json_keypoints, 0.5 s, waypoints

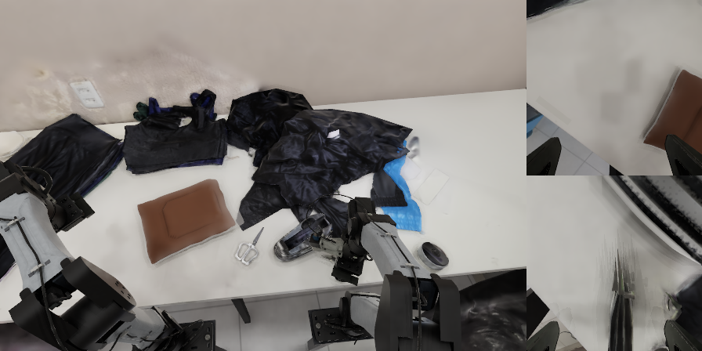R 150 -245 25, -1 7 -100, 89 -45 -4, 91. L 252 452 212, 24 21 -95, 66 -75 0, 89. Camera -82 -14 837, 57 -3 -82, -9 -100 -3
{"right": {"points": [151.3, -253.6, 144.6, 100.5, -220.0, 27.2, 199.7, -270.4, 22.7]}, "left": {"points": [222.3, 427.0, 325.7, 287.4, 411.0, 212.1, 215.7, 493.3, 212.0]}}

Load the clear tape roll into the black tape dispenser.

{"right": {"points": [145.6, -270.4, 223.9, 110.8, -229.7, 102.8, 204.5, -290.6, 107.0]}, "left": {"points": [222.3, 426.9, 325.9, 287.7, 410.7, 212.4, 215.8, 493.7, 212.3]}}
